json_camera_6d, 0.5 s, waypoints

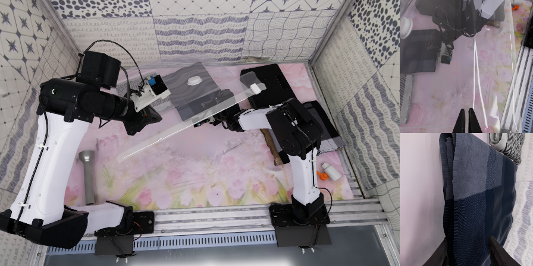R 24 -106 984, -53 -24 81, -28 -85 -44, 43. L -116 -41 604, 59 13 80, 43 78 -45, 3. Camera 842, -1 -48 -88
{"right": {"position": [0.024, -0.106, 0.984], "rotation": [-0.797, 0.465, -0.386, -0.285, -0.852, -0.439], "gripper": 0.043}, "left": {"position": [-0.116, -0.041, 0.604], "rotation": [0.680, -0.609, -0.409, 0.434, 0.783, -0.445], "gripper": 0.003}}

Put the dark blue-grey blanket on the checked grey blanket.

{"right": {"position": [0.021, -0.111, 0.984], "rotation": [-0.782, 0.487, -0.389, -0.285, -0.835, -0.471], "gripper": 0.044}, "left": {"position": [-0.116, -0.041, 0.605], "rotation": [0.681, -0.607, -0.410, 0.433, 0.785, -0.442], "gripper": 0.000}}
